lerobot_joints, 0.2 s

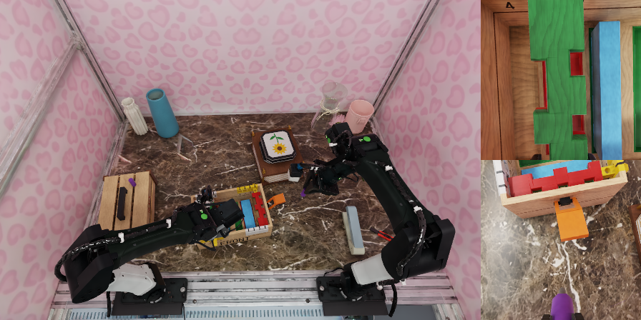R joints 12 85 80 -79 -26 -77, 245 -174 202, -1 47 -88, 100 0 -1, 14. L joints -59 77 49 -51 -21 -64, 176 123 89, 39 4 -92, 13 -99 1, 29. Camera -136 20 940, 55 1 -83, -1 -100 -2
{"right_j1.pos": 11.8, "right_j2.pos": 84.8, "right_j3.pos": 79.9, "right_j4.pos": -79.2, "right_j5.pos": -26.5, "right_j6.pos": -76.8, "right_grip.pos": 15, "left_j1.pos": -58.9, "left_j2.pos": 77.3, "left_j3.pos": 48.8, "left_j4.pos": -51.2, "left_j5.pos": -20.7, "left_j6.pos": -64.1, "left_grip.pos": 31}

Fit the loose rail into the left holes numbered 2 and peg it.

{"right_j1.pos": 11.8, "right_j2.pos": 84.8, "right_j3.pos": 79.9, "right_j4.pos": -79.2, "right_j5.pos": -26.5, "right_j6.pos": -76.8, "right_grip.pos": 0, "left_j1.pos": -56.8, "left_j2.pos": 78.0, "left_j3.pos": 49.1, "left_j4.pos": -50.1, "left_j5.pos": -20.4, "left_j6.pos": -61.9, "left_grip.pos": 0}
